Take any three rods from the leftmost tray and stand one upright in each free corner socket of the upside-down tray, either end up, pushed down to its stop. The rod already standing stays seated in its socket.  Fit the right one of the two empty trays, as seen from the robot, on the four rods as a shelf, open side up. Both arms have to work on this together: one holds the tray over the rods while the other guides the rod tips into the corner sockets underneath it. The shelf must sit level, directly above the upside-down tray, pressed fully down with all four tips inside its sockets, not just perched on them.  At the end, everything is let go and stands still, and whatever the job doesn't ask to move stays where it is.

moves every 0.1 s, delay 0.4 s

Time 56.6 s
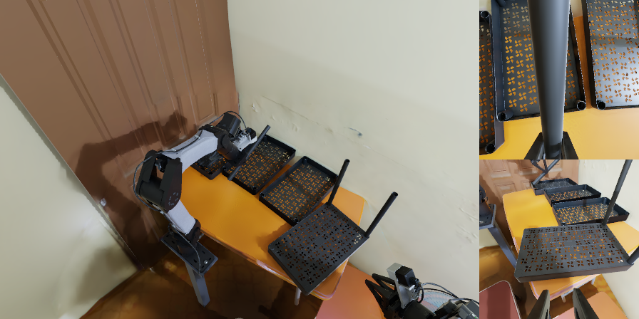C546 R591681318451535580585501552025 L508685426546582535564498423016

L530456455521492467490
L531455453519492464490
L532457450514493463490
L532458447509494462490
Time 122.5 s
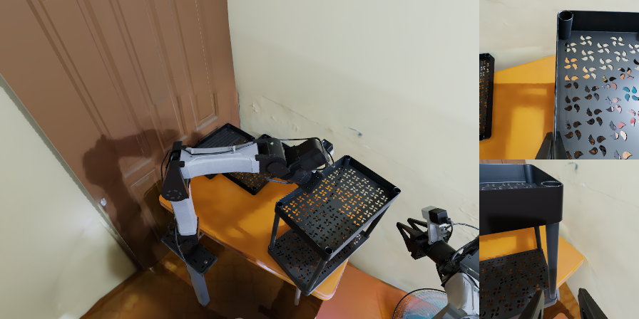C546 R625670355471528591595496531036 L561654382559568543560499420003

R492500493501498503500 L499503500
R495499496501498502500 L499503501
R497500498 L499503500
L499503500
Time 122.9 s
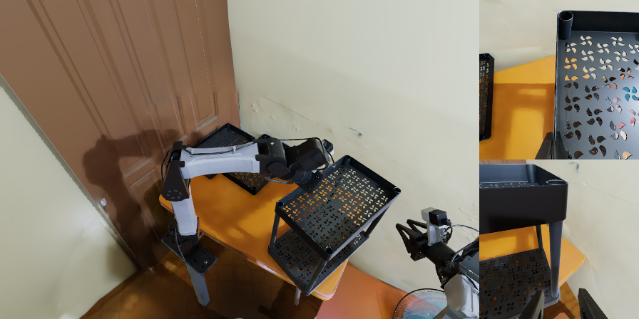C546 R624670354471528591595496532036 L561655382560568543560498420003

L499503500
L499503500
L499503500
L499503500
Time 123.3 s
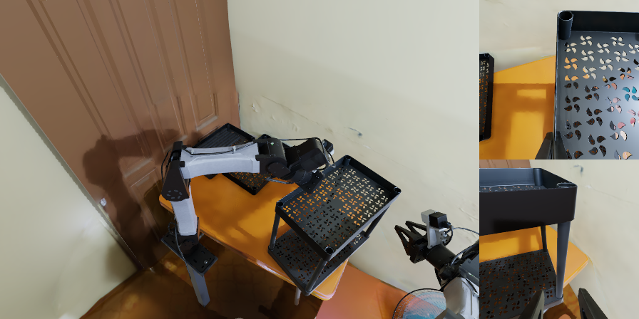C546 R622670352469526591594497533036 L561655382560568543560498420003

L499503500500500502518
L499503500500500502518
L499502500500500501514
L498493500
L497493500
L497493500
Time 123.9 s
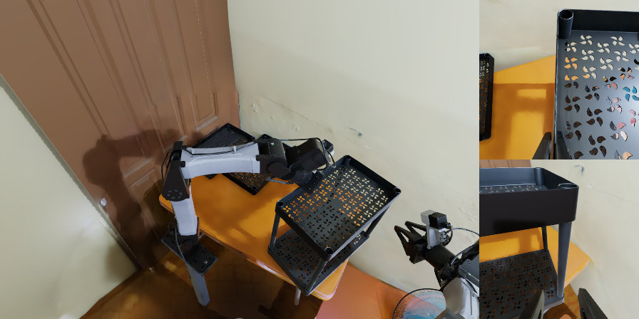C546 R622670352468526591594497533036 L561656382558569543560499420013

L495483499
L494474497
L489461494
L487450492501500497500
L483451487
L478457485
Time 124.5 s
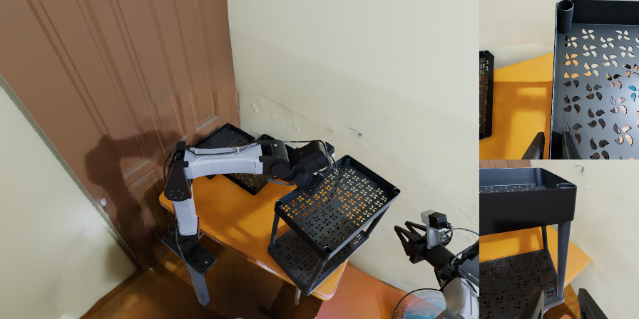C546 R622670352468526591594497533036 L561657382557570543560501420020

L482476491
L489490498502498503500
L495500503502498503500
L499499503
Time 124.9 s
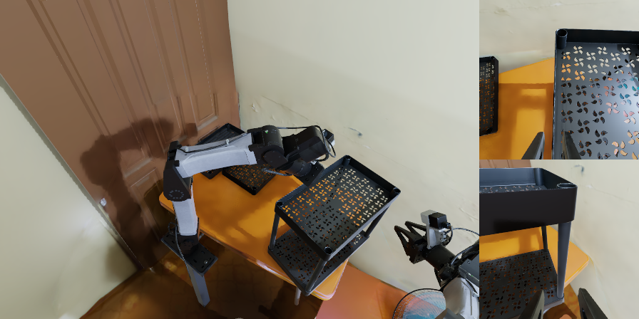C546 R622670352468526591594497533036 L558642379560568542559498419020

L502496503
L503495503502498498500
L503495502
L503495501
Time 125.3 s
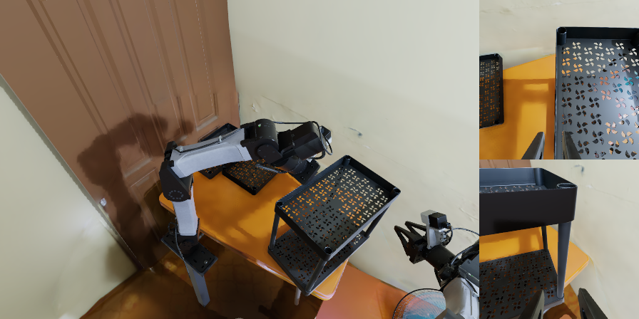C546 R622670352468526591594497533036 L553639377558570541558499419020

L502495500
L502497500
L501498500
hold
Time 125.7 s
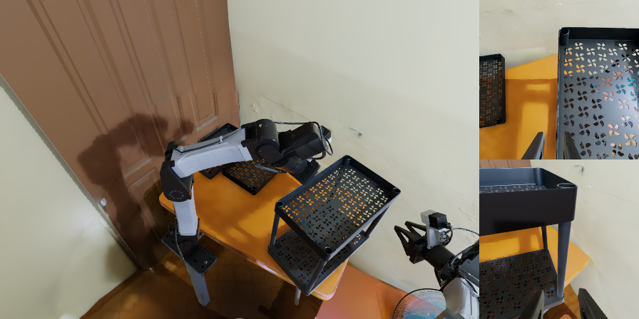C546 R622670352468526591594497533036 L553639377558569543560500420020

hold
hold
hold
hold
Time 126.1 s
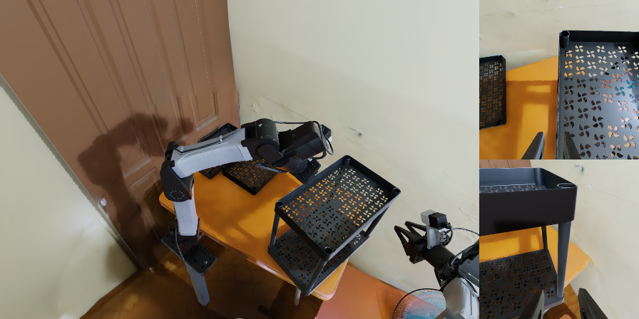C546 R622670352468526591594497533036 L554638378558569544560500420020

hold
hold
hold
hold
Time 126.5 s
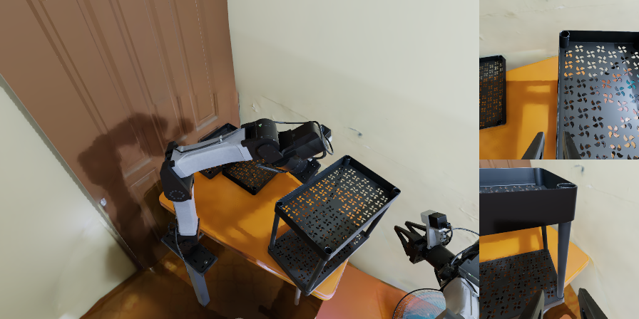C546 R622670352468526591594498533036 L554638378558569544560500420020

hold
hold
hold
hold
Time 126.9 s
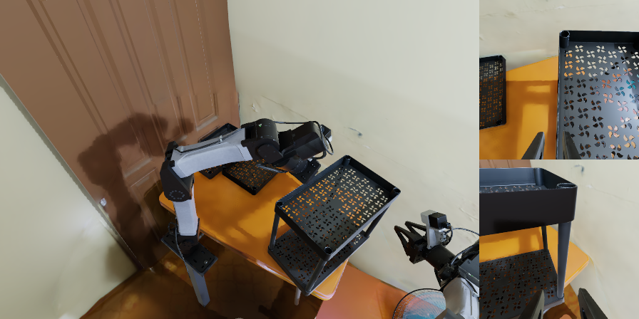C546 R622670352468526591594498533036 L554638378558569544560500420020

hold
hold
hold
hold
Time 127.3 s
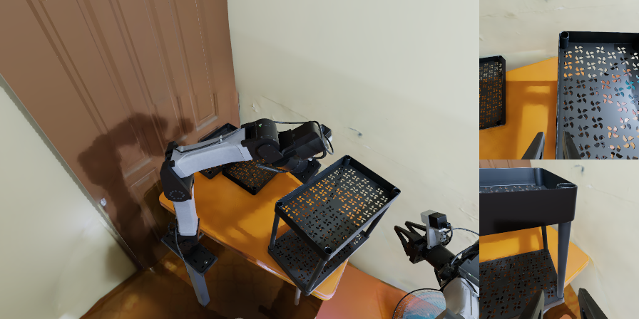C546 R622670352468526591594498533036 L554638378558568544560500420020

done
